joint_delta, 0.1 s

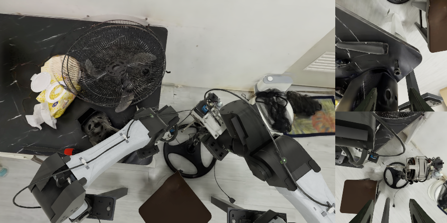R joints 38 82 83 -62 -6 -11, 262 -82 243, 32 39 -87, 77 -64 0, 50. L joints -43 108 79 -75 -5 18, 223 125 79, -10 22 -97, -87 -49 -2, 48. Camera 134 23 820, 30 3 -95, 9 -100 0

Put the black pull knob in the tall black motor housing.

R500500500500500500501 L495512476519503506501
